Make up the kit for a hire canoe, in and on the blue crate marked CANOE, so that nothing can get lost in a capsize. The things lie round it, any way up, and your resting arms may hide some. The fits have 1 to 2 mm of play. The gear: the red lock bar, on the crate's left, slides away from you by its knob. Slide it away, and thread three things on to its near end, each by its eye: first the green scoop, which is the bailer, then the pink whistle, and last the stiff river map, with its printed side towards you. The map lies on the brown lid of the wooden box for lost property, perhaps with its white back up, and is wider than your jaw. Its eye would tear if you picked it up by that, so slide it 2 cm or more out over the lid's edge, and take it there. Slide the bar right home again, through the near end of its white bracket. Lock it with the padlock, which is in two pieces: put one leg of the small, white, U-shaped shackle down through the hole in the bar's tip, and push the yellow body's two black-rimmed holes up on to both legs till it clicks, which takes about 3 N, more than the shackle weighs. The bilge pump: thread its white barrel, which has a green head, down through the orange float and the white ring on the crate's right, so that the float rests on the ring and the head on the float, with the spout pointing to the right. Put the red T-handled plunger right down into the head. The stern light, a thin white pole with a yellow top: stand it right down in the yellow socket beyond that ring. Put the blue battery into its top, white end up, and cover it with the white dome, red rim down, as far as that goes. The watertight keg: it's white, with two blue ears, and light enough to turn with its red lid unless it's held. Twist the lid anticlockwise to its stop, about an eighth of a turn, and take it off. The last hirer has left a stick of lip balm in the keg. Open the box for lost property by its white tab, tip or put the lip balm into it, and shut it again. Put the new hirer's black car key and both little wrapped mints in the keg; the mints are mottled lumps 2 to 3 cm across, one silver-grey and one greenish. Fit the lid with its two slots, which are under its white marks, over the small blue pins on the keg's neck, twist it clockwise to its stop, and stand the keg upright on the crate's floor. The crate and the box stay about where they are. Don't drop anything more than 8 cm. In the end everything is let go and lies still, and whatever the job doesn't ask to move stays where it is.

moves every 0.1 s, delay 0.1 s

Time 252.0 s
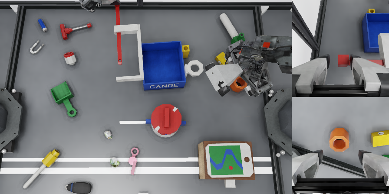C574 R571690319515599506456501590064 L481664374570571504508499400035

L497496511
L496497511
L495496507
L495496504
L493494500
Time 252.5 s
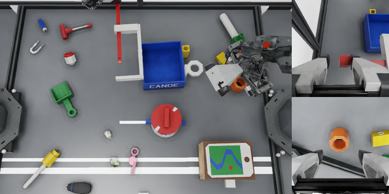C574 R571690319515599506456501590064 L481664375571571504507498400035

L491492495
L485483494
L480474496
L480475499
L482480501
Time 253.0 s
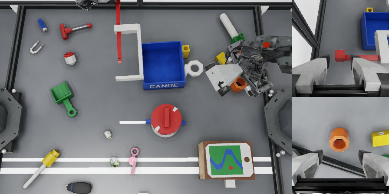C574 R571690319515599506456501590064 L478661373570571504507499400035

L488486501
L493490501
L495492501
L495493501
L495493501
L495493501
L495493501
L495492502
L495492502
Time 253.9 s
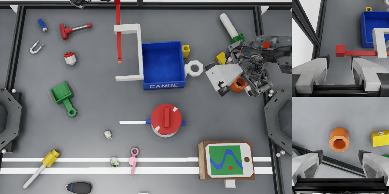C574 R571690319515599506456501590064 L475659373570571504507499400035

L496494501
L497496500
L497496500
L497495501
L498495501
L497495501
L497495501
L497495501
L497495501
L497496501
L498496500
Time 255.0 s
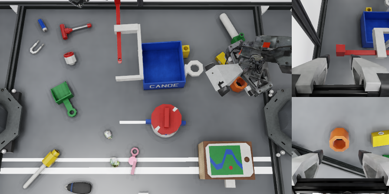C574 R571690319515599506456501590064 L474658373570571505507500400035

L499498500
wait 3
R500502500
R499503500
R501506500
R502509499500501499500
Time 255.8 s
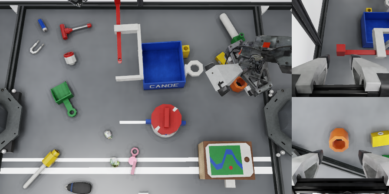C574 R570690319514599506456501590064 L474657373571571505507500400035

R503509499
R503509499
R503510498501501498500
R503510498
R503510498
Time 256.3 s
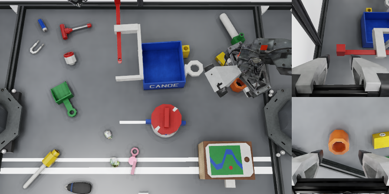C574 R571693320515599507457500590064 L474657373571571505507500400035

R503511497
R503510497
R502510498
R502510498
R502509499
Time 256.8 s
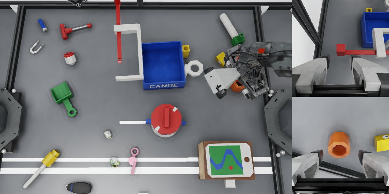C574 R572696320515599508457500590064 L474657373571571505507500400035

R503510499
R503510499
R503510499
R503510499
R503510499
